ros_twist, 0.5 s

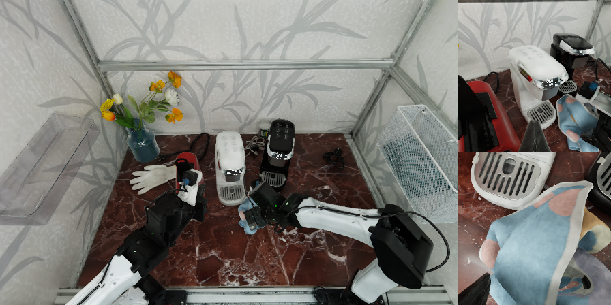R 273 -48 73, 43 19 -88, 41 -91 1, 96. L 262 147 264, 87 -40 -27, -42 -91 0, 0. Camera -108 63 861, 65 1 -76, 0 -100 -1

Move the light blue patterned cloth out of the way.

right_twist: {linear: {x: 0.019, y: 0.006, z: -0.036}, angular: {x: 0.00, y: -0.01, z: 0.01}}
right_gripper: {position: 0.097}
left_twist: {linear: {x: 0.001, y: 0.001, z: 0.003}, angular: {x: -0.01, y: 0.00, z: 0.00}}
left_gripper: {position: 0.000}
